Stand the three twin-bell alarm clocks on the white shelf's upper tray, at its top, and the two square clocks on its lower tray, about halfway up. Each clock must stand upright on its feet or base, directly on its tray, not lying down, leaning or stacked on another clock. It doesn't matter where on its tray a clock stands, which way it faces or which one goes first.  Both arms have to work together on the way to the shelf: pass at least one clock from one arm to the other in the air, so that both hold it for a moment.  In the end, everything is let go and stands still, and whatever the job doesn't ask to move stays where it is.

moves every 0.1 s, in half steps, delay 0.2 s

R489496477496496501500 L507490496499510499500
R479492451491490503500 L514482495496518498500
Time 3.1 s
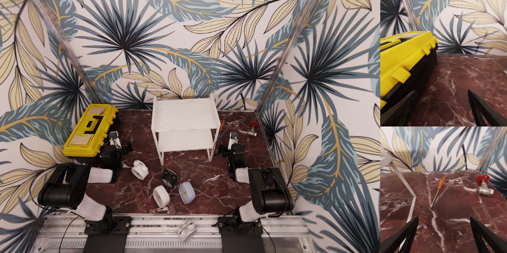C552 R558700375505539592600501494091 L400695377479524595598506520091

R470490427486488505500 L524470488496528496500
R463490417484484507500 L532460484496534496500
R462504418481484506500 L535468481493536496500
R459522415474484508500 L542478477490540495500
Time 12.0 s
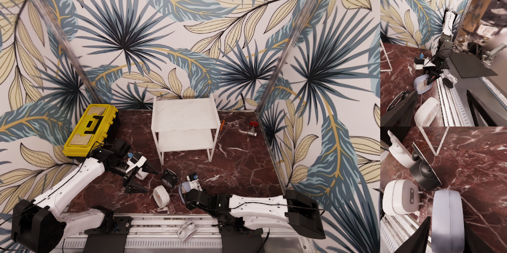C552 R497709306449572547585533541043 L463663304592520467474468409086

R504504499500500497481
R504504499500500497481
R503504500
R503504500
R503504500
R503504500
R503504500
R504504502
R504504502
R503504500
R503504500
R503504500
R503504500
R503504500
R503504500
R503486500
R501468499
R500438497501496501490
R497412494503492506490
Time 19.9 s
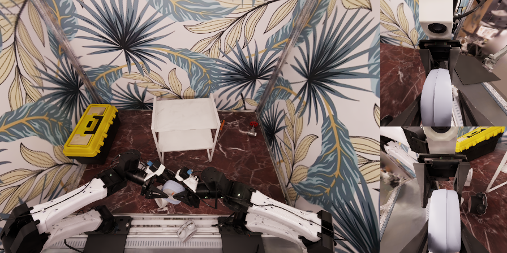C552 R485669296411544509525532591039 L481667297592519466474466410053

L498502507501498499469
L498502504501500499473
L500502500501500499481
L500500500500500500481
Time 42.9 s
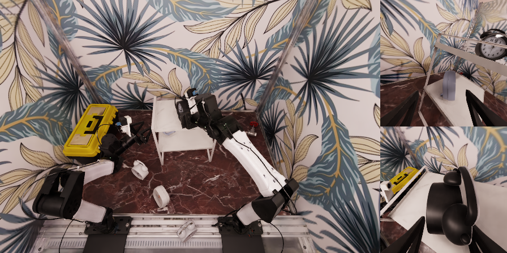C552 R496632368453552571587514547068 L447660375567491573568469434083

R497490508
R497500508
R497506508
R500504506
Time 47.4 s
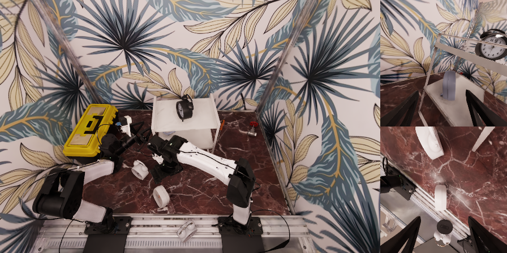C552 R471683315472595487577530557083 L447660375567491573568469434083

R500534467483494488500
R501526469485494490500
R500520470485494492500
R500520473485494492500
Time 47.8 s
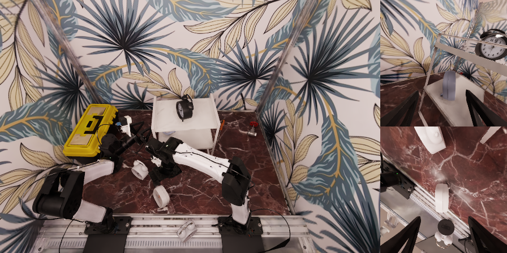C552 R469688313475595481577531556083 L447660375567491573568469434083

R500522473486494491500
R504518475488496492500
R507512475490496493500
R509508478492496494500
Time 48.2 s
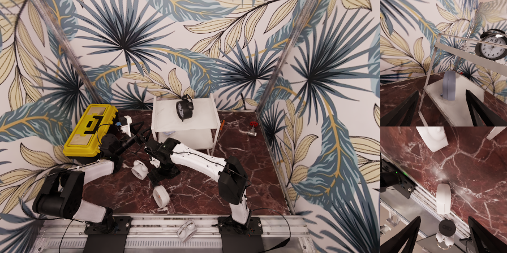C552 R468690312476595478576532556083 L447660375567491573568469434083

R509508478492496494500
R509508478492496494500
R511508476492496494500
R511508479493496493500
R512508483493498493500
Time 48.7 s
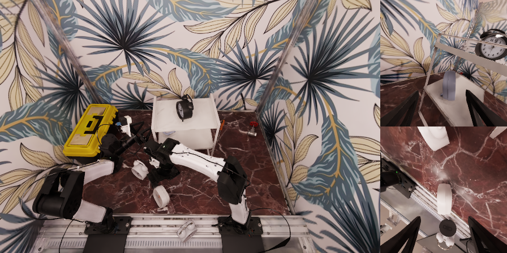C552 R467690311476594477576533556083 L447660375567491573568469434083

R512508489495498494500
R509508495496500496500
R506508497
R506508500
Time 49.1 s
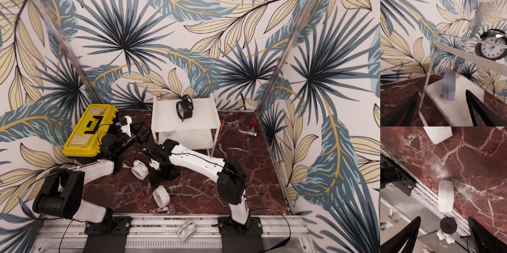C552 R468690309478594475576533556083 L447660375567491573568469434083

R504506502
hold
hold
hold
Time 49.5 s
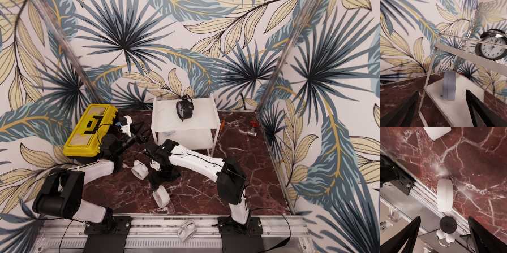C552 R469691309479594474576533556083 L447660375567491573568469434083

hold
R494518497
R490538490
R485556487
R476556486
R471542492504502504500
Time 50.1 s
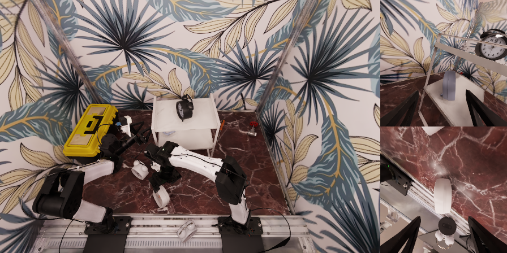C552 R470695308481594473577532556083 L447660375567491573568469434083

R470534495504502507500
R473528498504504507500
R477526496504504504500
R477522496504504504500
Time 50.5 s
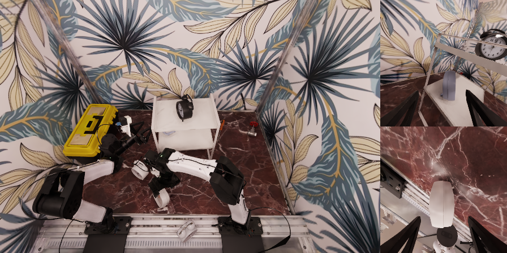C552 R468703305481594472576532556083 L447660375567491573568469434083

R480518496
R483516497
R485516498
R485516498
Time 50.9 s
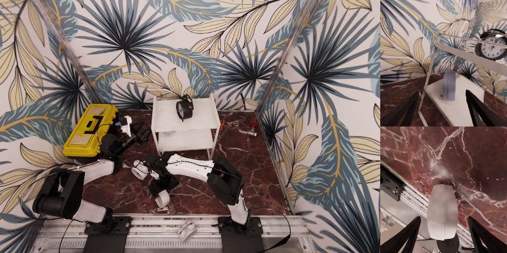C552 R467707304480594473576532556083 L447660375567491573568469434083

R489510500501502501494
R489506500501502501494
R492500500501502501490
R492498500503502503493
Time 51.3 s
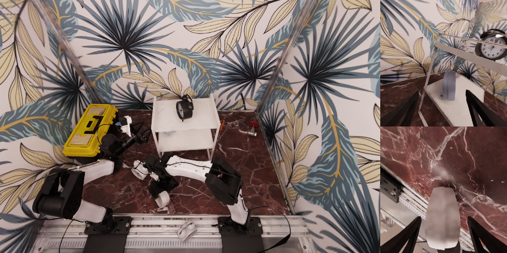C552 R466709304480594473576532556078 L447660375567491573568469434083

R493496501503502503490
R493496501503502503493
R494494500501502501490
R496494501501502501493
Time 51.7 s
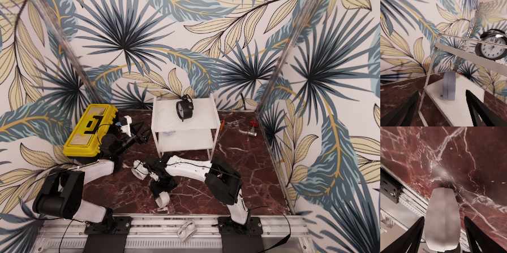C552 R466709304480594473576533556068 L447660375567491573568469434083

R496494501501502501490
R496494501501500501493
R496494501501500501490
R496494501501500501493
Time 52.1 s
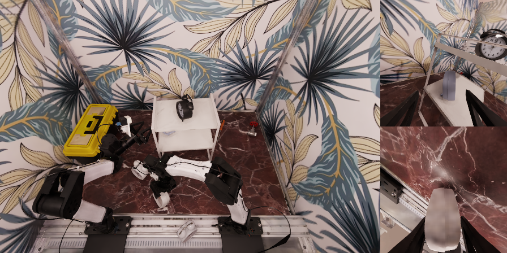C552 R465709304479594473577533555054 L447660375567491573568469434083

R497494503501500501469
R497494503501500501472
R497494503503500500482
R497494503503500500482
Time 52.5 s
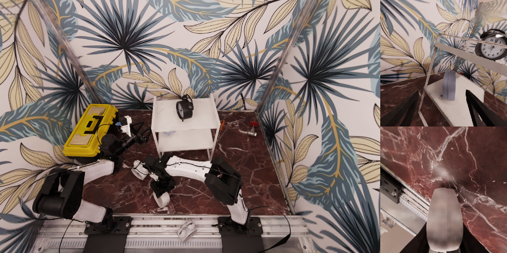C552 R465709304479594473576533556039 L447660375567491573568469434083

R497494503503500500482
R497494503
R500496503
hold
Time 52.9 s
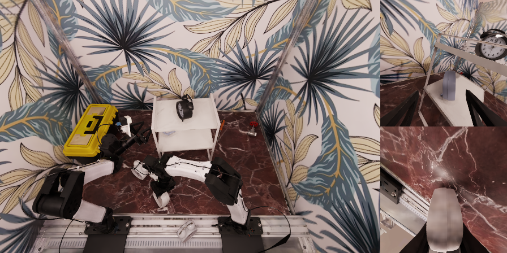C552 R465709304479594474576532556039 L447660375567491573568469434083

hold
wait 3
R500482500
R500464500
R504444502499504501490
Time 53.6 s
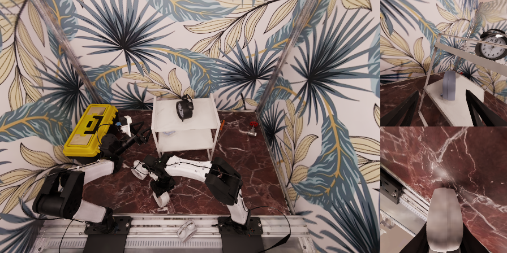C552 R465709304480594474577532556039 L447660375567491573568469434083

R511434500499508501490
R527440500494520500490 L495496477500498506500
R538446503492532500490 L492490453498498510500
R538456506490538501490 L490488425498496515500
